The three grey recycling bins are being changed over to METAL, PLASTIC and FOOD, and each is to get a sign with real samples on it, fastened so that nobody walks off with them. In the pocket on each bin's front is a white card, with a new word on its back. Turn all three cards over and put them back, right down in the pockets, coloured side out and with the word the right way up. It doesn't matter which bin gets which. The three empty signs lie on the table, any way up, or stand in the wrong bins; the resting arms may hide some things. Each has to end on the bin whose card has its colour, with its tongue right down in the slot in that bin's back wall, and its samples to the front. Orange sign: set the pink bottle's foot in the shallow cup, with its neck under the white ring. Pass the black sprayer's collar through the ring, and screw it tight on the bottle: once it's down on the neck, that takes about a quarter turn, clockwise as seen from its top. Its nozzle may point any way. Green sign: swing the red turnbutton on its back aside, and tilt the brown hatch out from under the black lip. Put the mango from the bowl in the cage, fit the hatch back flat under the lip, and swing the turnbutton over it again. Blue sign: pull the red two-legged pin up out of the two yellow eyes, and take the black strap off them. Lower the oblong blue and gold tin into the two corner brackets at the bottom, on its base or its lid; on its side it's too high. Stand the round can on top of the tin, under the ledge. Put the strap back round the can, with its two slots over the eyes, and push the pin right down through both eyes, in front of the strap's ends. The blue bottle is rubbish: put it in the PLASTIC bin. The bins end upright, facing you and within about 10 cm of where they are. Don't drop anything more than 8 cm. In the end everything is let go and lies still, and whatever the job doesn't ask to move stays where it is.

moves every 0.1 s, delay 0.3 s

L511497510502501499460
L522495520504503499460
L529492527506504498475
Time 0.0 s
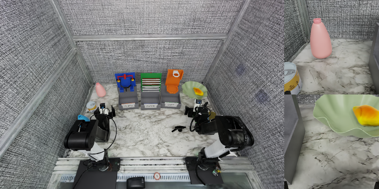C549 R598692386508538592599503490093 L433680383480514597598505520093

L529486530509503498500
L528482530511501497500
L526482528510501497500
L526483529510501496500
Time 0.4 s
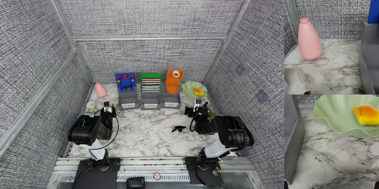C549 R598692386508538592599503490093 L441681390486513598599505514050

L525484528509501496500
L525487527508501496500
L517490518506500497500
L514492514506500497500
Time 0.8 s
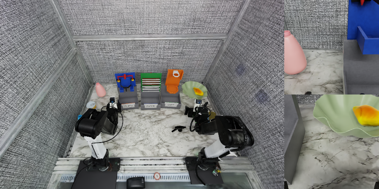C549 R598692386508538592599503490093 L452676400490504599599502510050

L511494513505500498500
L513494514505500498500
L512493513505500498500
L511493510504500498500
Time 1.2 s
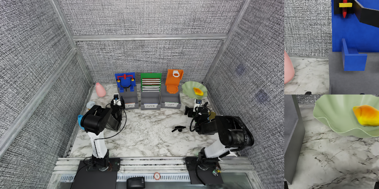C549 R598692386508538592599503490093 L457675405491500600600500509050

L509495509503500498500
L508496508503500498500
L507497508
L508498508502501499500
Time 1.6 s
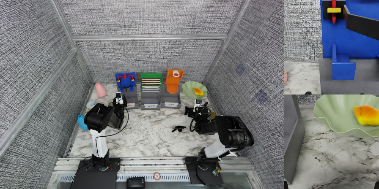C549 R598692386508538592599503490093 L460673408492497600600499508050

L507497507
L505499506
L504500504
L503501503
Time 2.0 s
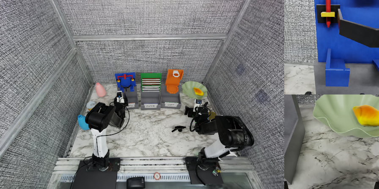C549 R598692386508538592599503490093 L462672409492496600600499508050

L503500502
L503500502
L503500502
L502500501
